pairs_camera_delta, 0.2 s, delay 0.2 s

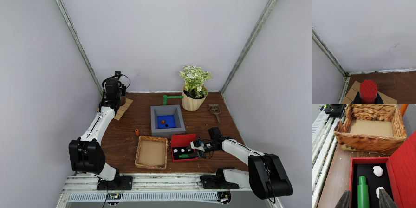R 207 297 778, -88 33 34, -4 -77 64, 41. L -244 -129 801, -16 -56 81, 96 10 26, 17. Camera 873, -1 -65 -76

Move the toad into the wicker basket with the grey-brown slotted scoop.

R: position x=+67 y=-34 z=+11 rotation rx=-0.2 ry=+14.9 rz=+16.7 grip=+1 | L: grip=-17
